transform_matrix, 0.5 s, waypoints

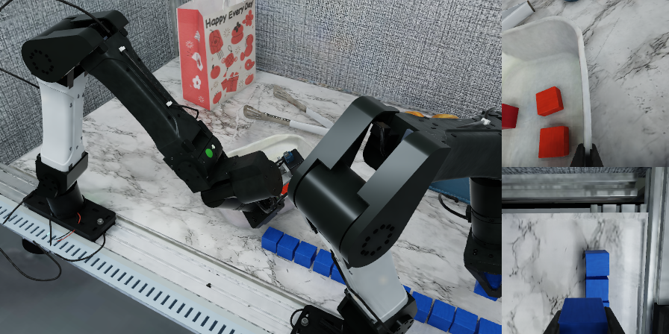R 149 -448 118, 0 -32 -95, -100 2 0, 30. L 196 -69 62, 74 -24 -62, -50 -82 -27, 5. Camera -366 -326 658, 67 38 -64, 49 -87 0
right matrix: -0.016 -1.000 -0.003 0.149 -0.946 0.016 -0.323 -0.448 0.323 -0.003 -0.946 0.118; gripper: 0.030
left matrix: 0.447 -0.498 0.743 0.196 -0.512 -0.824 -0.244 -0.069 0.734 -0.271 -0.623 0.062; gripper: 0.005

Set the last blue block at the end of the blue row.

right matrix: 0.001 -1.000 -0.011 0.141 -0.943 0.003 -0.333 -0.470 0.333 0.011 -0.943 0.085; gripper: 0.015
left matrix: 0.446 -0.497 0.744 0.196 -0.512 -0.824 -0.244 -0.069 0.734 -0.272 -0.622 0.062; gripper: 0.003
